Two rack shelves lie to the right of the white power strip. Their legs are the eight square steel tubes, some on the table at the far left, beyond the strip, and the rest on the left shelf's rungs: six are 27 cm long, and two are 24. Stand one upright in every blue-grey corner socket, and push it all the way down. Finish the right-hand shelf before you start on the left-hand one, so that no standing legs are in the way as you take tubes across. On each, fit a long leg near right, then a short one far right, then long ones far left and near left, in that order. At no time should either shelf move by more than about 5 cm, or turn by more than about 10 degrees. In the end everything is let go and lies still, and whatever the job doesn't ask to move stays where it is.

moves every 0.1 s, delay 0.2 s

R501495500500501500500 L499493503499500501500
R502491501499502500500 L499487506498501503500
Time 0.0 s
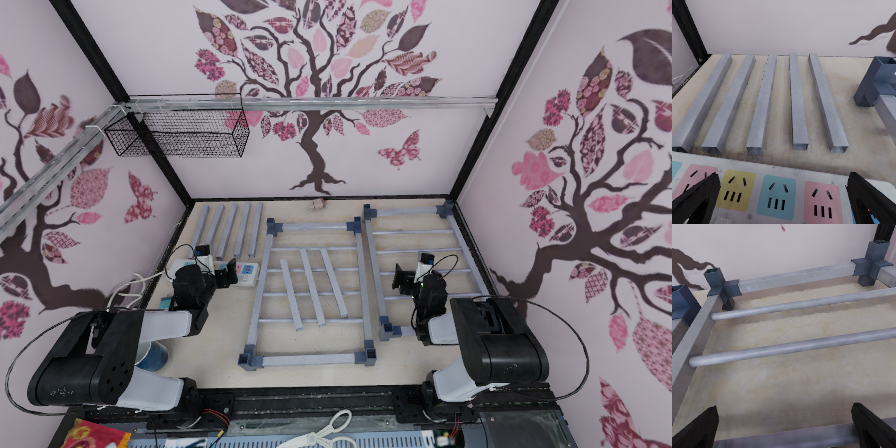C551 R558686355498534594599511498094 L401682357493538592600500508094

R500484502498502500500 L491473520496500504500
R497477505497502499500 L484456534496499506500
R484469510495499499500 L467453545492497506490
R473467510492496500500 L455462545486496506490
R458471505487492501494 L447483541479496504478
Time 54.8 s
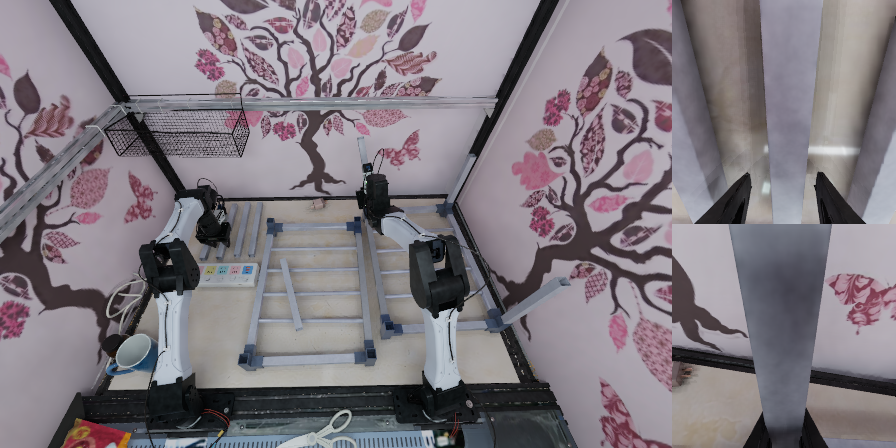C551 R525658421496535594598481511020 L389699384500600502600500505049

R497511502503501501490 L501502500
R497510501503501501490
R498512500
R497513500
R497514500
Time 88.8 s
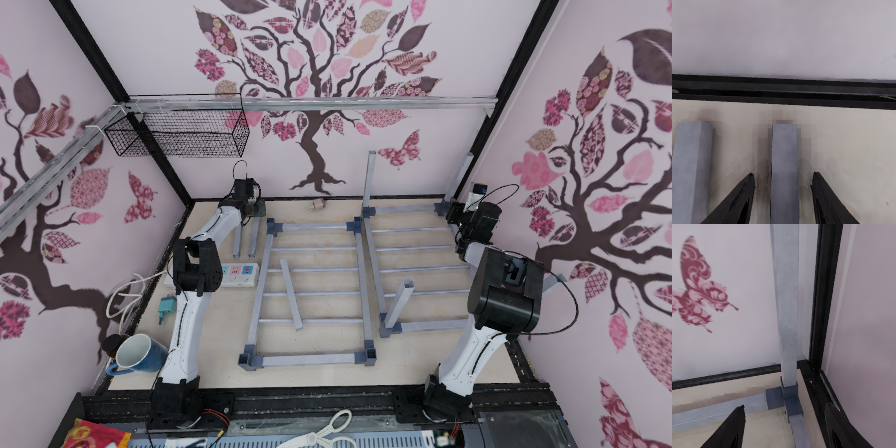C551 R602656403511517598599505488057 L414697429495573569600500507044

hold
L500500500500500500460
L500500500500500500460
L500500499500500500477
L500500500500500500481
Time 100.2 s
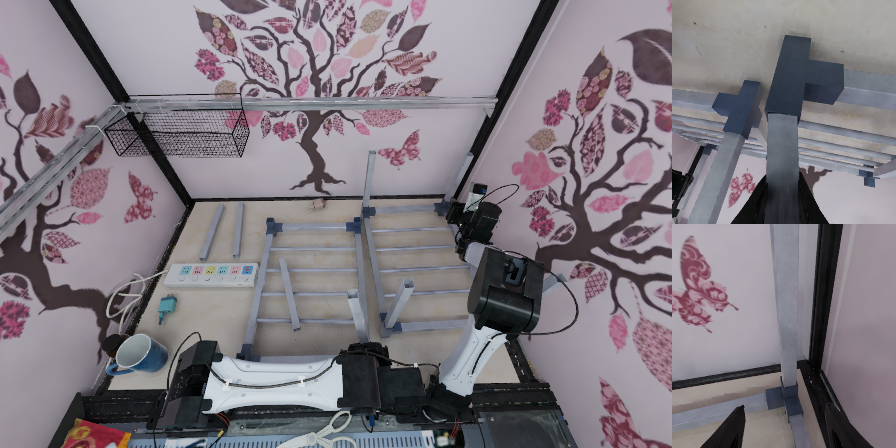C551 R602656403511517598599505488057 L516671289509579561401514497020

L512500504514496507490
L512500504514496505490
L512502504512496500490
L512503504510497496490
L512504505507497494490
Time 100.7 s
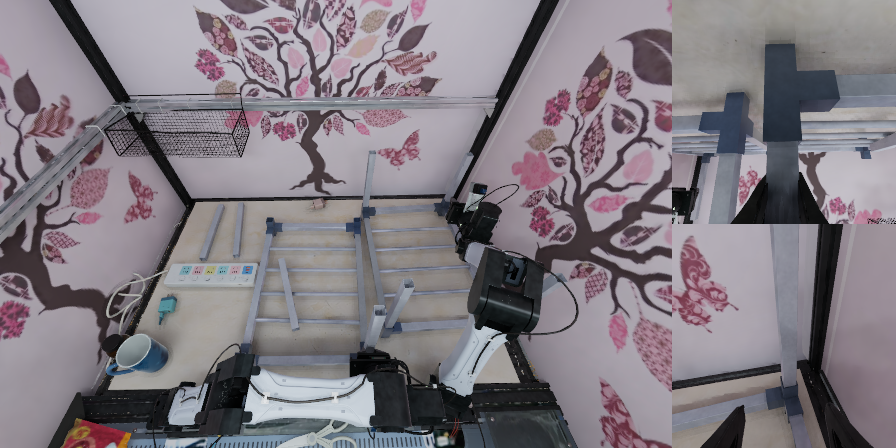C551 R602656403511517598599505488057 L517675288495572569400495499020

L512507506506497493490
L512506506505497493490
L512506506504497493490
L513506506504497493490
L513506506504498493490
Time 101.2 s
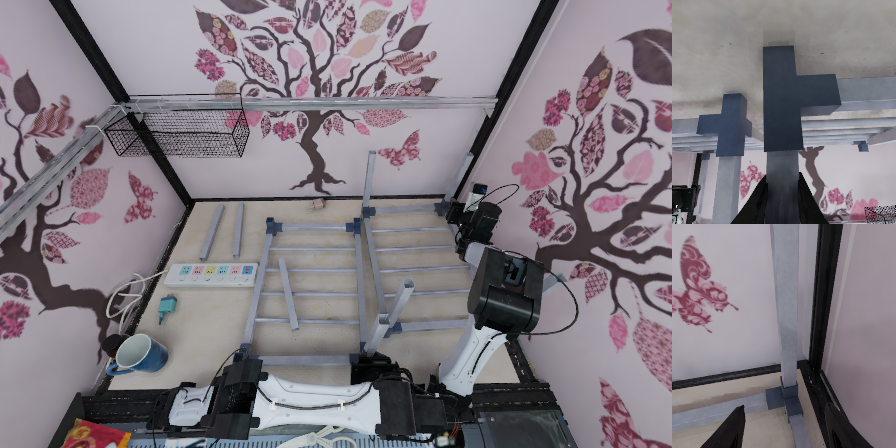C551 R602656403511517598599505488057 L517675288495570572400495498020

L513506506503498493490
L513506506503498493490
L513506505503498493490
L513506504502498493490
L512505504502498493490
L512505504500498493490
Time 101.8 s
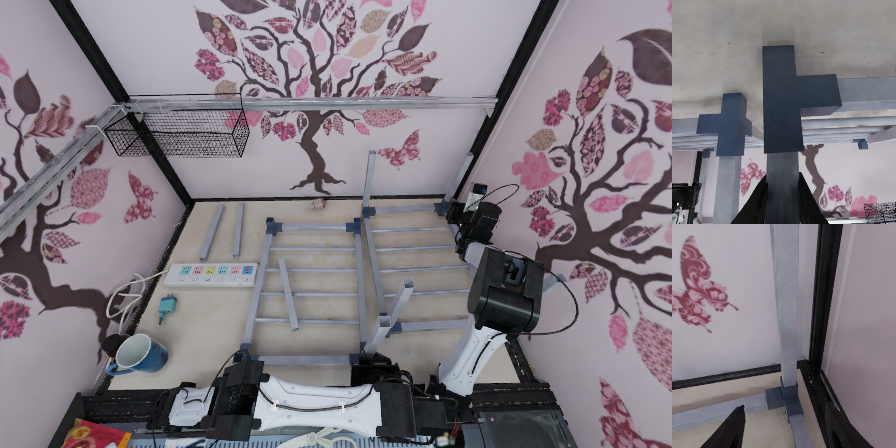C551 R602656403511517598599505488057 L517675288495568574400494498020

L512505504500498493490
L512505504500498493490
L512504504500498493490
L512504504500498493490
L512504504499498493490
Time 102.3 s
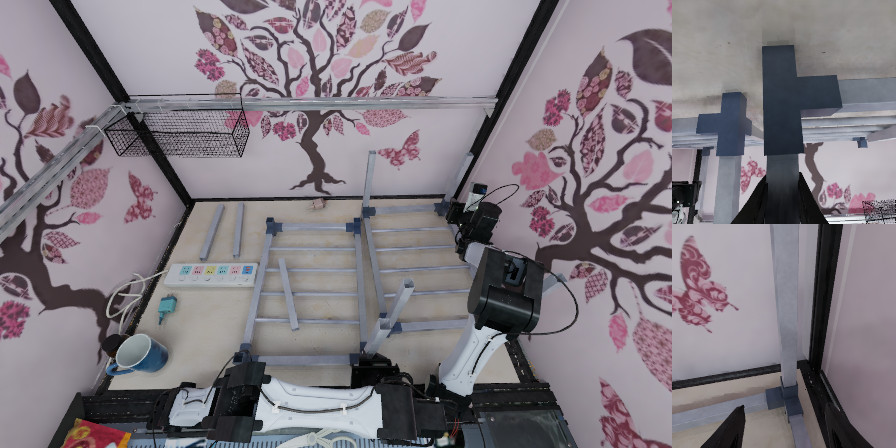C551 R602656403511517598599505488057 L517675287495567574400494498020

L512504505499499493490
L512504504499499493490
L512504504499499493490
L511504504499499494490
L511504504499499494490
L511503504499499494490
L511503504499499494490
L511503504499499494490
L511503504499499494490
L511503504499499494490
L511503504499499494490
L511503504499499494490
L511503504499499494490
L508500503499499495539
L506496502500499497539
L505491501499499497530
L503480496499501496500
L506467489497503492500
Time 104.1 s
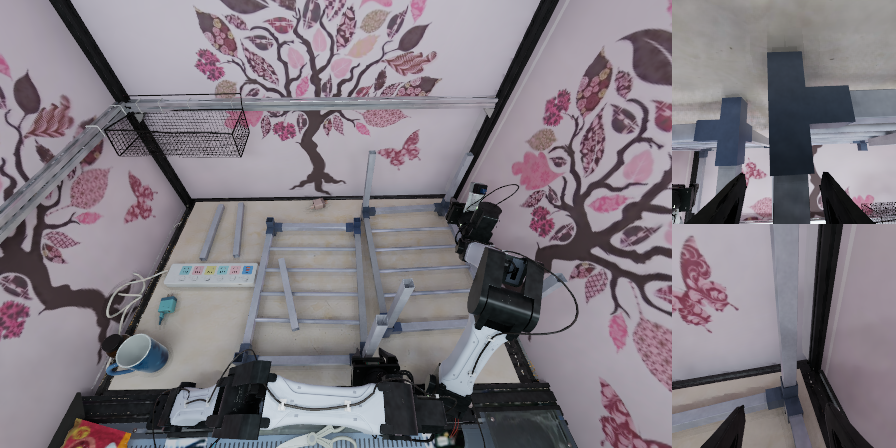C551 R602656403511517598599505488057 L518680289493567574400494496057

L508462484494504489500
L506457466488506486500
L502452451482507484500
L477446439475500479500
L450446434470491477500
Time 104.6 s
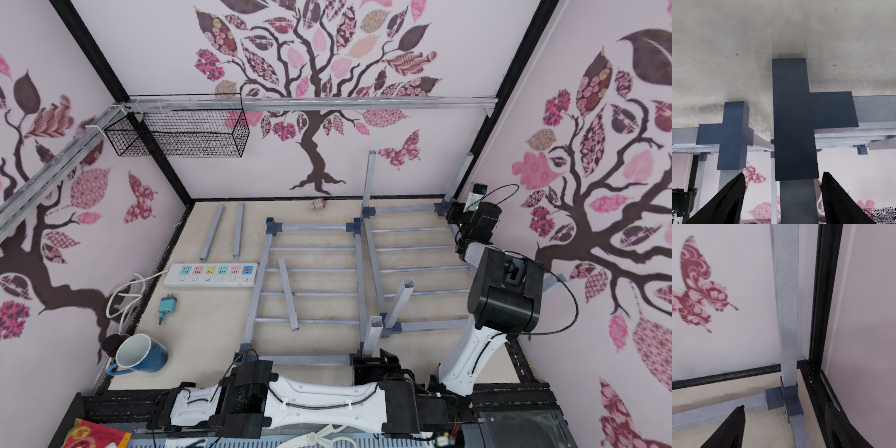C551 R602656403511517598599505488057 L519677286497571570400498497057

L429459461471476478500
L425471487474463479500
L433482509478455480500
L442489520481450480500
L454489521485448479500
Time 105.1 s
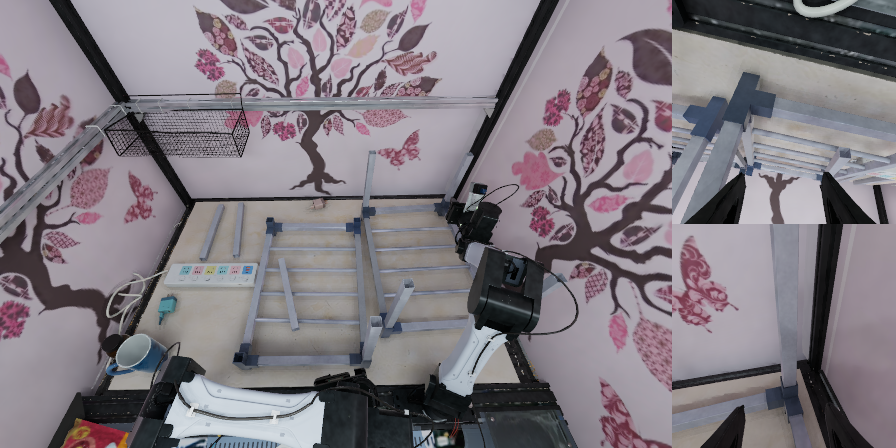C551 R602656403511517598599505488057 L496666275498588548406515468057

L461487519488448478500
L469487519490447477500
L473489519492447477500
L479490520493447477500
L485490519494447476500
